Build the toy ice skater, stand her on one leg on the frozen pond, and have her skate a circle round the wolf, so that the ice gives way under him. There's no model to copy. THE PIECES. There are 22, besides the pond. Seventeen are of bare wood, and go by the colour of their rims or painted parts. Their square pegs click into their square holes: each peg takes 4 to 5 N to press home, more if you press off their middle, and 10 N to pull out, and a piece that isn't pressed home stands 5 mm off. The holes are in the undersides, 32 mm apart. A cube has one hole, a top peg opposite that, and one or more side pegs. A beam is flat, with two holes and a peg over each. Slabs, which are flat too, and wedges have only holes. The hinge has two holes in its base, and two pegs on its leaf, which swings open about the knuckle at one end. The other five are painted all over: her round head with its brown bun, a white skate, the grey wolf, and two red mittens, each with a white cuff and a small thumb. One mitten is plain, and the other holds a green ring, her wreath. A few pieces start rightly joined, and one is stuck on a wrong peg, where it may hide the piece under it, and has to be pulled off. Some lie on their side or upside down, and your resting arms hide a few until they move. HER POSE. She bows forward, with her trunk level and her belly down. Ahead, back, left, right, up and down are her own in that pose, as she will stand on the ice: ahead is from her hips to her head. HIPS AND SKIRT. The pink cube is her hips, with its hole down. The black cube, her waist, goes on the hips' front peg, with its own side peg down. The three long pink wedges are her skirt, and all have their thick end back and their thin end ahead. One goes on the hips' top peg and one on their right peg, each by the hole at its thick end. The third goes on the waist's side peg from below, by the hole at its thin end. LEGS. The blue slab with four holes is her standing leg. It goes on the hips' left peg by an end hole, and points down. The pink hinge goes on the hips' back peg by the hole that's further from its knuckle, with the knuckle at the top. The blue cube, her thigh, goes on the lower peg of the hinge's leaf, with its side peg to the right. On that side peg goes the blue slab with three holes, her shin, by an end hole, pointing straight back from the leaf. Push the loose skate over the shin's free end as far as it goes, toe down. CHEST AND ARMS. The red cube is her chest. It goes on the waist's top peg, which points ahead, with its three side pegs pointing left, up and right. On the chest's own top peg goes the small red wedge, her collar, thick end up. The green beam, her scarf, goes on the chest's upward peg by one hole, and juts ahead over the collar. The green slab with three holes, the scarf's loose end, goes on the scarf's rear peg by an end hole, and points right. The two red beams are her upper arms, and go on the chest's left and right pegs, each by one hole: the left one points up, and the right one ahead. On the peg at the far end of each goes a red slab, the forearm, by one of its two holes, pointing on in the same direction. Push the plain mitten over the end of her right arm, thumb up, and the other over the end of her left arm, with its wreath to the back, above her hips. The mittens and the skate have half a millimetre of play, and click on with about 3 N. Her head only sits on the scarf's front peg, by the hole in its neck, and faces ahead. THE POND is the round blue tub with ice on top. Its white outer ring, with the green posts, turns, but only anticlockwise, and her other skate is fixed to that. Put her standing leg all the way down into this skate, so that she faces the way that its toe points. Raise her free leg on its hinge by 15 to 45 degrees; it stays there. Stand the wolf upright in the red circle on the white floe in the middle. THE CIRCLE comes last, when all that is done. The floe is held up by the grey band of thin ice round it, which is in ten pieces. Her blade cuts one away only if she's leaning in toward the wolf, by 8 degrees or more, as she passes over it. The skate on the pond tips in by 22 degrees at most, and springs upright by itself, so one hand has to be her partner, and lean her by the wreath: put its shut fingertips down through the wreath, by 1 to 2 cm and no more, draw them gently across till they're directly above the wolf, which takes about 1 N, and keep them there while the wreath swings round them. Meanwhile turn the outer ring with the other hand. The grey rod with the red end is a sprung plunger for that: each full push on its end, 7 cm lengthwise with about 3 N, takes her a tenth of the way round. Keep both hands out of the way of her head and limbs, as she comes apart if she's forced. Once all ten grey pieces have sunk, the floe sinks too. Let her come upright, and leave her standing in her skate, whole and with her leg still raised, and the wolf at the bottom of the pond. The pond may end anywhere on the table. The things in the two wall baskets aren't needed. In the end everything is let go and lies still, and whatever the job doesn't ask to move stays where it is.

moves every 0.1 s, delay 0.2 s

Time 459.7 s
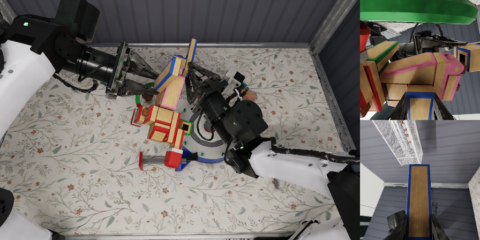C560 R510607348448477582478597513030 L495599326593537490520473594031

R505461487511500508490 L501496490489501497490
R504461486511499508490 L500496492491501498490
R504461486511499508490 L500498493493501499490
R504465488510499507490 L500498493493501499490
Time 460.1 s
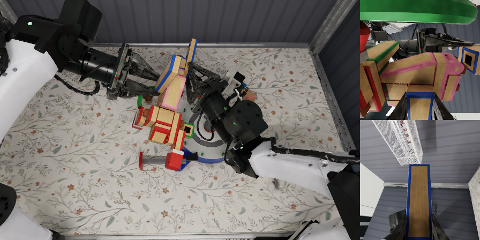C560 R510606348448476582477596514030 L496598325593534487521478595031

R504471490509500506490 L500499494494500499490
R503475491508500505490 L500499495494500499490
R503475492507500505490 L500499495495500500490
R503476492507500505490 L500499495495501499490
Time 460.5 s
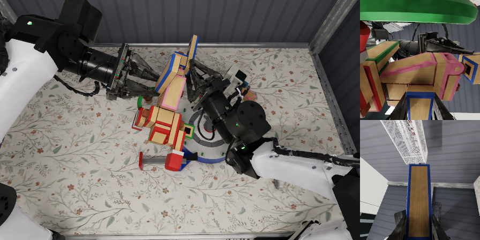C560 R510603347449473581475596516030 L496598325593534487521480596031

R503476492507500505490 L500499495495501499490
R503476492507500505490 L500499495495501499490
R502476492507500505490 L500499495495500500490
R502476492507500505490 L500499496496500500490
R502478492507499505490 L500499496496500500490
R503480493506500504490 L499499496496500500490
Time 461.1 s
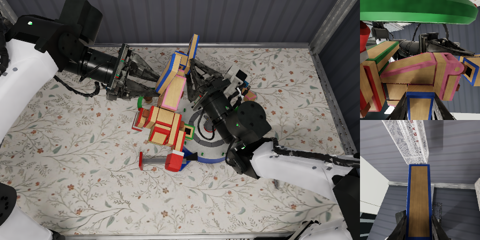C560 R510602346449472581475595517030 L496598325593533486521481596031

R502481494505500504490 L499499496496500500490
R502483494505500504490 L499499496496500499490
R502483494505499504490 L500499497497500499490
R502483494505499503490 L500499497497500499490
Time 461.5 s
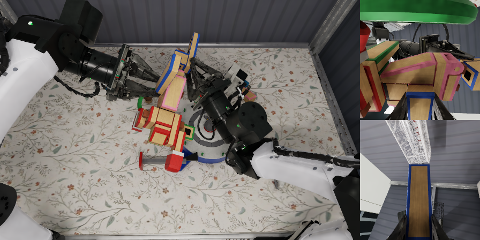C560 R511601346449471581474595518030 L496598324593533486521481596031

R502484495505499503490 L499499497497500500490
R502484495505499503490 L499499497
R501484495504499503490 L499499497497500500490
R501484495504499503490 L500499497
R501485495504499503490 L499499497
R502485495504499503490 L499499497
R502485495504499503490 L500499497
R501485495504499503490 L499499497
R501485495504499503490 L499499497
R501485495504499503490 L500499497
R501485495504499503490 L500499497
R501485495504499503490 L500499497
R501486495504499503490 L499499497
R501488496504499503490 L499499497
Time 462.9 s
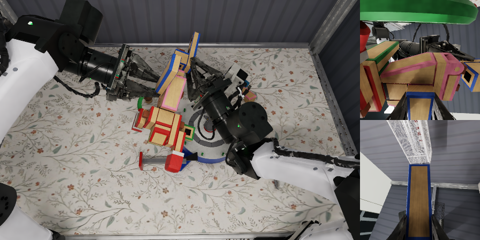C560 R511600346450469581473594519030 L496598324593533486521482596031

R500492497503499502490 L499499498
R499495498 L500499498
R498497499 L500499498
R498498499 L500500498
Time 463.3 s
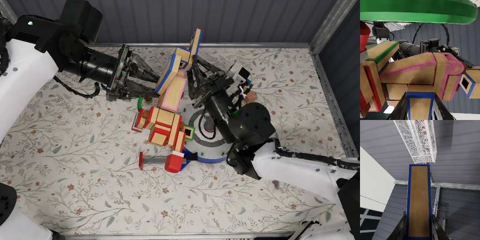C560 R511597345450466580471593522030 L496598324593533486521482596031

R498498499 L500499498
R498499499 L500500498
R498499499
R498499499
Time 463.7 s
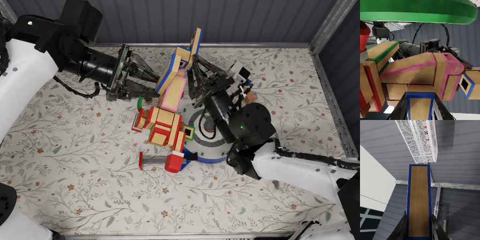C560 R512597345450465580471593522030 L496598324593533486521482596031

R498500498
R497500497
R497500496501500500490
R497501495
R499501496501501500490
R500503497
R501504498
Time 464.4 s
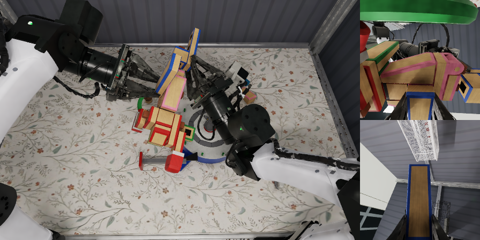C560 R510596343450464579470593523031 L496598324593533485521483596031

R501505499
R502504500
R502504501
R502505501
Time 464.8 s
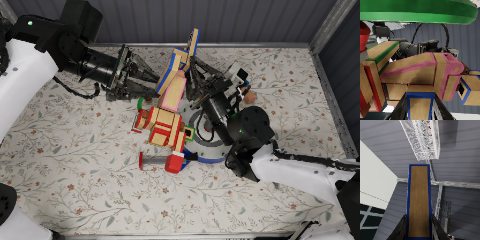C560 R510596343450463578470592524031 L496598324593533485521484596031

R502505501
R502505501
R502505501
R502505501
R501504501
R501502501
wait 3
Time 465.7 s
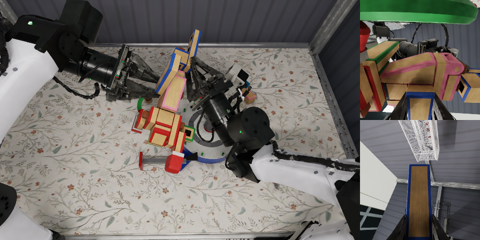C560 R510597343451464579471593524031 L496598324593533485521484596031

R500502499
R500502498498501499490
R500502498
hold
R499502500
R498505501
R498505501
